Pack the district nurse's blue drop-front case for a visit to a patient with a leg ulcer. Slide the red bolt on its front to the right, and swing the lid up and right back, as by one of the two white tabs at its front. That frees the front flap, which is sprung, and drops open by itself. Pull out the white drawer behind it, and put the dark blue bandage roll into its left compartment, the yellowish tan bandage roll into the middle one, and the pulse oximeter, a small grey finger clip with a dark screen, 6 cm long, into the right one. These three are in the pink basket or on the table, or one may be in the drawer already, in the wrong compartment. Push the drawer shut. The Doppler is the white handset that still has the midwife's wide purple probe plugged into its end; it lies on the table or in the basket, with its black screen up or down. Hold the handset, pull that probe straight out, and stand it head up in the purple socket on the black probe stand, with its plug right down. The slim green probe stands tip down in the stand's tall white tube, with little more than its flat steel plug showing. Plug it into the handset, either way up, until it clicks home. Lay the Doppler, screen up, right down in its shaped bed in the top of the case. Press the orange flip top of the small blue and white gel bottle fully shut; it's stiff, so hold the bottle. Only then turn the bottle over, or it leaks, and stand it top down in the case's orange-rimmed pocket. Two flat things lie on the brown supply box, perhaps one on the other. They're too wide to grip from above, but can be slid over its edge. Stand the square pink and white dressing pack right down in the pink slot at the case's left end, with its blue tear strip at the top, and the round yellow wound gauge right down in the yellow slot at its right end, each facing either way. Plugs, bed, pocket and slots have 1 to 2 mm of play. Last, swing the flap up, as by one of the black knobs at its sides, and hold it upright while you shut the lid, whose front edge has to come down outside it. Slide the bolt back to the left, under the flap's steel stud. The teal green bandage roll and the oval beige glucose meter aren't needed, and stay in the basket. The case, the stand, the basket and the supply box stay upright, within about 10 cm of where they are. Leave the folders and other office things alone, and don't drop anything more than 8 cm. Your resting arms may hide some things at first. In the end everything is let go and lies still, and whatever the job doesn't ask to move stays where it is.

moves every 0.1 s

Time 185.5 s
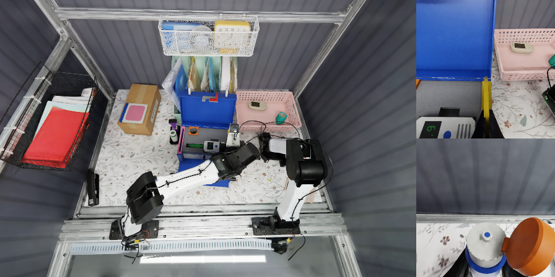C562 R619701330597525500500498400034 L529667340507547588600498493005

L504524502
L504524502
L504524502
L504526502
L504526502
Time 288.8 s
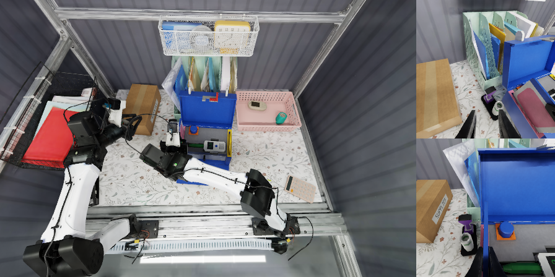C562 R472660341507536593600502492005 L436640348547536581588491453028

R496528508488497499496
R494532507490498499496
R492537507492498499496
R492544506494499498496
R492547506494499499496
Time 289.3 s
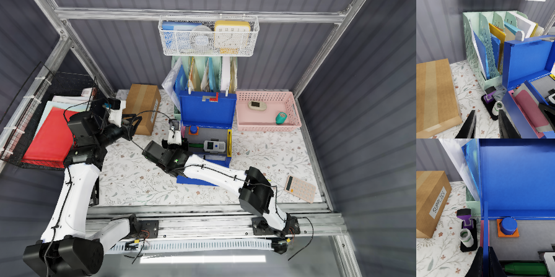C562 R473665343505543590600503493005 L436640348547536581588491453028

R493542505495499499496
R493540505495499499496
R493537504496499499496
R494536504497499499496
R494535504497499499496
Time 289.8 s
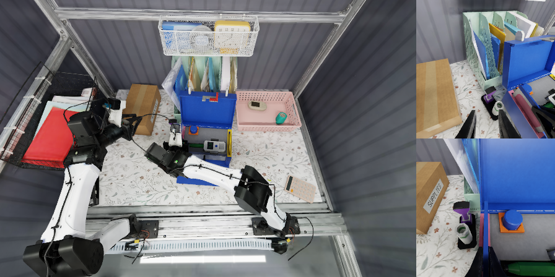C562 R472672344505545589600502493005 L436640348547536581588491453028

R494533504497499499496
R495531503497499499496
R496531503497499499496
R496531503497500499496
R496530503497500498496
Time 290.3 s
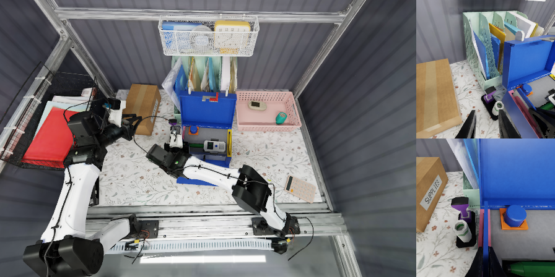C562 R472676344505546589600502494005 L436640348547536581588491453028

R496528503497500498496
R497525503497500498496
R497522502
R497521502
R497521502
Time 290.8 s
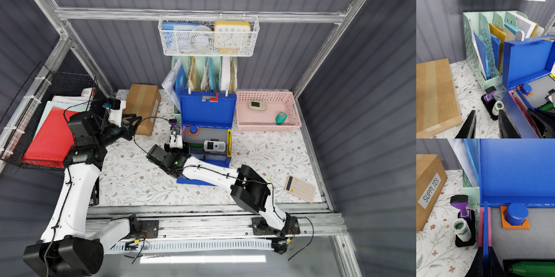C562 R472677344505546588600501494005 L436640348547536581588491453028

R497521502
R497519502
R498511502
R499505501
R499505501
R498505501
R498505501
R498504500
R498504500
R498504500
R498504500
R498504500
R498504500
R499502500499499501522
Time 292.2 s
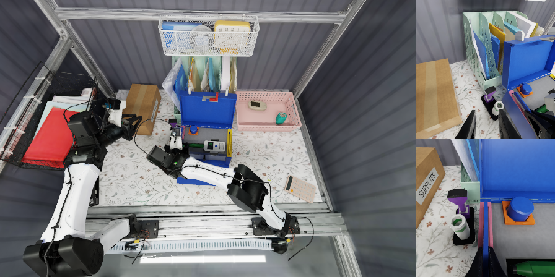C562 R472681344506548588600500493007 L436640348547536581588491453028

R500499500499499501522
R501496499500499500517
R506493498499500497500
R507486497499500496500 L500500500500500500505
R507478496499500496500 L500500500500500500505
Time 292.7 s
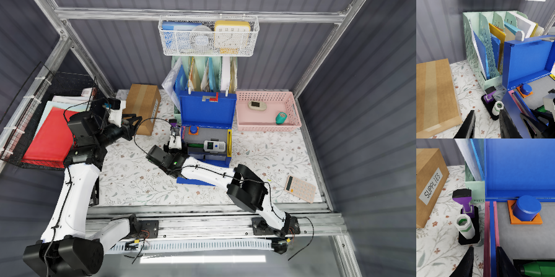C562 R470681344503549587600504495025 L436640348547536581588491453031

R508465489500498496500
R510455482501497496500
R512459484502498496500
R517456476503493498500
R523458471504488499500
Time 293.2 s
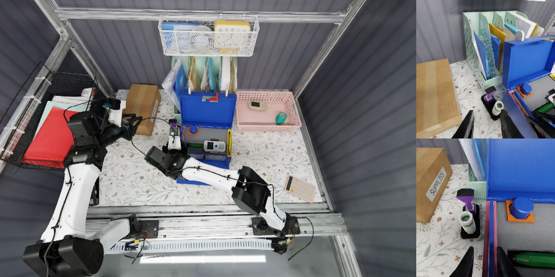C562 R471677339500551586600501499025 L436640348547536581588491453032

R532465466504483499500
R530467465506479501500
R523471474506483500500
R520475476506482501500
R520479475506480502500
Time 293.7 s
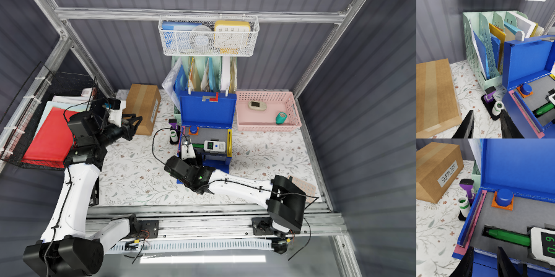C562 R483674328482550584598502520026 L436640348547536581588491453032

R522484476505482501500
R524482476506480502500
R524482477507477504500
R523487480506481502500
R524488481507480502500
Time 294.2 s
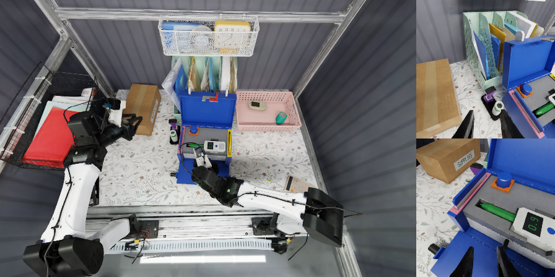C562 R493675318461550578590503544026 L436640348547536581588491453032

R524489481507478503500
R524493483506481502500
R525493482506480502500 L499500500
R523494480507477503500 L498501501
R522497482506480501500 L498501501
